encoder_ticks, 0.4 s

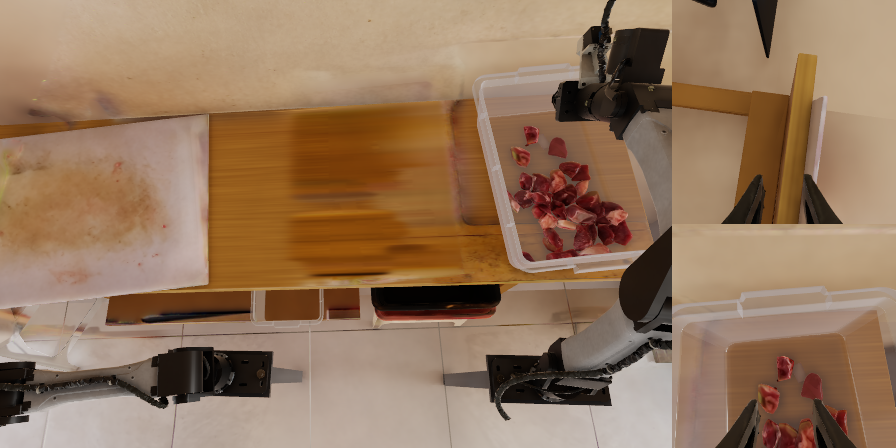R joints -6 104 89 -36 -4 -5, 487 -350 185, 62 1 -78, 1 -100 0, 39. L joints 98 167 106 52 66 -89, 70 914 -26, 85 53 -7, -1 14 99, 29. Camera -6 22 872, 34 7 -94, 2 -100 -7
1979,3234,3057,1639,1997,1987,39,3163,3950,3248,2642,2794,1040,29

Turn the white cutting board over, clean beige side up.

1979,3234,3057,1639,1997,1987,39,3166,3955,3275,2718,2803,1017,29
